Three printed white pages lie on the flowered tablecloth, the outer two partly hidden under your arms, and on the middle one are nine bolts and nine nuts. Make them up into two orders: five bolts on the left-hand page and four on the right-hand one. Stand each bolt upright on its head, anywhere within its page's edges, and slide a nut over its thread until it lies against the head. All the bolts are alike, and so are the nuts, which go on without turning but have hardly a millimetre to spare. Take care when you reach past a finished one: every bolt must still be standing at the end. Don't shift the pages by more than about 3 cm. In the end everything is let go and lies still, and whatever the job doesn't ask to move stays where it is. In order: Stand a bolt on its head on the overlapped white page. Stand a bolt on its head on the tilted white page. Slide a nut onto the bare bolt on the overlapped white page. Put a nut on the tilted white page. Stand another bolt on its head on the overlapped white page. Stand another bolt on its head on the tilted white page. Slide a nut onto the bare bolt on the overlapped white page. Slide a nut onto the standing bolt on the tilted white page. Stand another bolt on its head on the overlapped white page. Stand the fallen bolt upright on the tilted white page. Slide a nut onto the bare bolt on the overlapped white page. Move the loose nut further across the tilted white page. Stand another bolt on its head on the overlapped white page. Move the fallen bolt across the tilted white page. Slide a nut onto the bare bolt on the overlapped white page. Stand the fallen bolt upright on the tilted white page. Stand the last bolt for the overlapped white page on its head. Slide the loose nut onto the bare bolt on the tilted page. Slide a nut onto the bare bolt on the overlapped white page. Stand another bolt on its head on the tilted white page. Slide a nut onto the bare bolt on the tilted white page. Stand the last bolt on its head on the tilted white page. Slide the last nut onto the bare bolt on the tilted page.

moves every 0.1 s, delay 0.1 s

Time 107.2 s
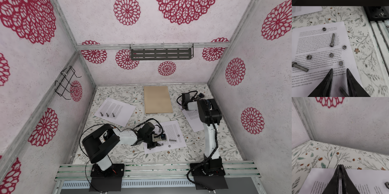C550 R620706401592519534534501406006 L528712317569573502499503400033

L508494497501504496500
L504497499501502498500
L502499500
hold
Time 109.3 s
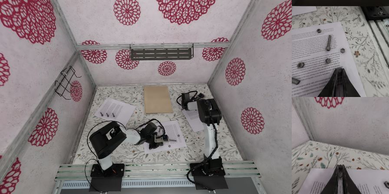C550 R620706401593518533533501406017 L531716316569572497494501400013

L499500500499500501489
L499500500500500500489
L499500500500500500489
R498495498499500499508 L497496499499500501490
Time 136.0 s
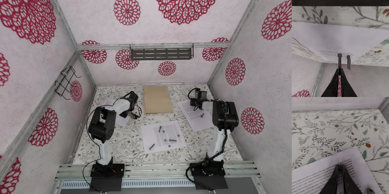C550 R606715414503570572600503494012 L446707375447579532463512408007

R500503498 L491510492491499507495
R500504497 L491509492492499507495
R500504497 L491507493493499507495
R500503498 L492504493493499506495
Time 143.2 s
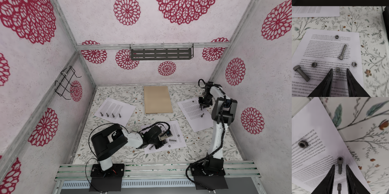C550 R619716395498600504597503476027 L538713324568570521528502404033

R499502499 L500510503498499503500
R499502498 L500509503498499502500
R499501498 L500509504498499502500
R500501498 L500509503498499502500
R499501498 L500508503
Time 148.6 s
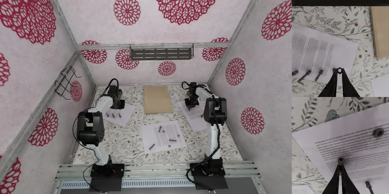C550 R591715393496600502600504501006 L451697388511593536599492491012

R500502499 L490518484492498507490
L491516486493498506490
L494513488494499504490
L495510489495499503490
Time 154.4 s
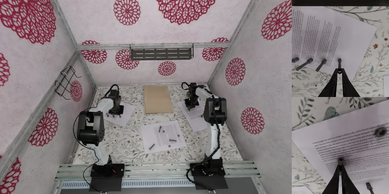C550 R591716393497600502600503501008 L445706378500598522600501494012

R500500501500500500515 L500495508526500498490
L500492514532500498490
L501493518535500498490
L501492521537500498490
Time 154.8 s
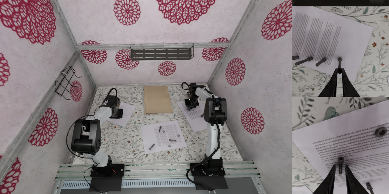C550 R591716393497600502600503501024 L445706374501592540600501495012

R500494500 L501494520534500498490
R500489500 L501498516530500498490
R500482515517500500500 L501503513520500499490
R500476530534500501500 L501507510511500499490
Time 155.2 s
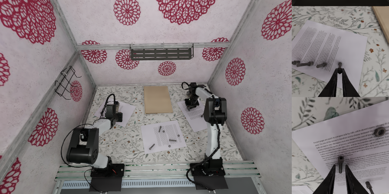C550 R591716393497600502600503501024 L445705376502576565600501495012

R500469527542499501500 L501511509505500499490
R499460530547499501500 L501516509503500499490
R499457531548500501500 L501520507
R499459527547500501500 L501520507
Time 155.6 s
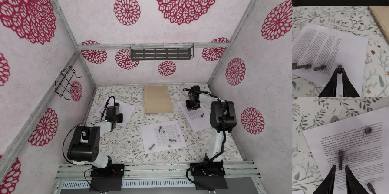C550 R591712392496595530600503503024 L445707377503573568600501495012

R499464522545500501500 L500518506
R500465519544500501500 L500516505502500500490
R500467519543500501500 L500510505
R500466519543500501500 L501505506
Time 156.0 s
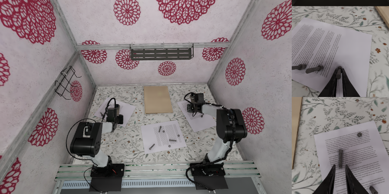C550 R591710390495581558600503504024 L445713377503574568600501495012

R500471518539500501500 L501503506503500500517
R500474515537500501500 L501503505502500500517
R500482512527500501500 L501504505502500500514
R500493508518500501500 L501504504
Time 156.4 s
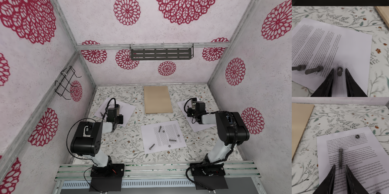C550 R591712388495565576600503505024 L445713378503573568600501495028

R500494508512500501500 L501501498501500500500
R500492507509500501500 L500496491500500500500
R500488508509500501500 L499487473497500500500
R500487508508500501500 L498477458495500500500
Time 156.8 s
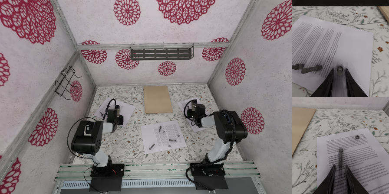C550 R591713389494561579600502505024 L445714376503574567600501495028

R500489507507500500500 L508474448488505499500
R500490506507500501500 L518483443480508498500
R500491505506500500500 L533496440471513499500
R500493504505500500500 L545499439467517500500
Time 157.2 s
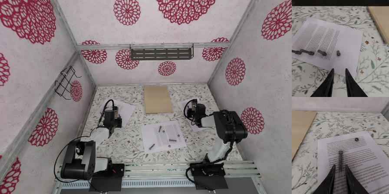C550 R591711390494558581600502505024 L447704364505577564600500492028

R500495503503500500500 L556497439465520503500
R500497502 L559496437465519505500
L561497436465519508500
L558502436464517512500
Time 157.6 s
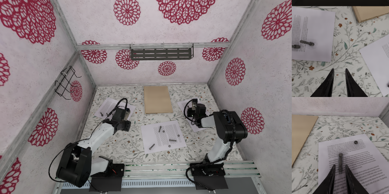C550 R591710391494555583600502505024 L469702350517591538594496467028

L555505436464517517500
L554505438466517520500
L553508440470517523500
L551510442473518525500
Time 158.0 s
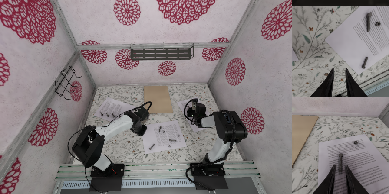C550 R591710391494555584600502505024 L495704334510599506584495446028

L541516451478515523500
L531520460482513522500
L511518472488507517500
L499513480492503513500
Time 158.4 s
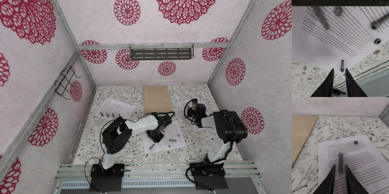C550 R591710391494555584600502505024 L515712322493599488571497430028

L488503486494500510500
L487498489495499508500
L487497490496500508500
L487497489496499507500
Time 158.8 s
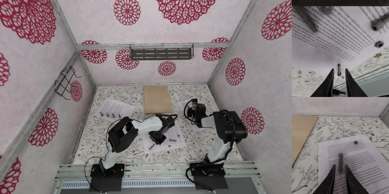C550 R591710391494555584600502505024 L516715320490599486570498429028

L487497489496500507500
L487497489496500508500
L488497490496500507500
L490498492496500506500
L492499494497500504500
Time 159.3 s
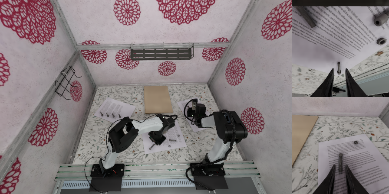C550 R591710391494555583600502505024 L515715318486598485570499429028

L494499496498499503500
L497500498
hold
hold
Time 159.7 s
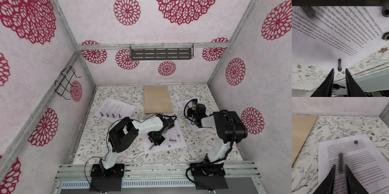C550 R591710391494555583600502505024 L513715317483597482571500429028

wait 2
R501504500499501500500 L501505501500500501500
R501509499498502500500 L501509502499499502500
R501512499497501500500 L501513502499499503500
R500512500497501500500 L500514501498499503500
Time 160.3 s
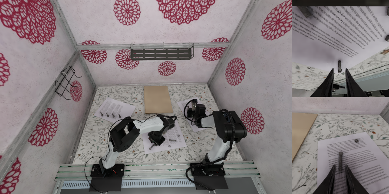C550 R591712390494557582600502505024 L513716317481596481571500430028

R500508501 L500511501
R500505502 L501507502500500501500
R500500504 L502504502
R500498504 L502502503
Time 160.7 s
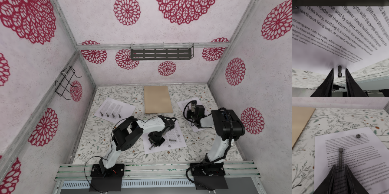C550 R591716389494559580600502505024 L512720317478595479571501430028

R500499503 L502501503
R500499503 L502501503
R500499503 L502501503
R500499503 L502501502
